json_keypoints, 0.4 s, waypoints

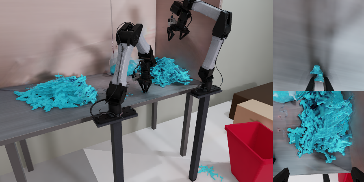R 272 -258 312, 44 -1 -90, -1 -100 0, 95. L 200 17 14, -1 1 -100, 25 -97 -1, 15. Camera -767 620 505, 80 -45 -40, -49 -87 0
{"right": {"points": [219.2, -256.9, 419.2, 273.1, -200.3, 311.6, 271.5, -314.8, 311.5]}, "left": {"points": [200.9, 15.9, 133.8, 204.3, -0.6, 13.7, 195.6, 33.7, 13.9]}}

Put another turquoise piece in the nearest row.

{"right": {"points": [219.1, -256.9, 419.3, 273.1, -200.2, 311.7, 271.5, -314.8, 311.6]}, "left": {"points": [191.0, 56.7, 174.3, 192.0, 34.6, 55.2, 200.2, 66.7, 53.9]}}
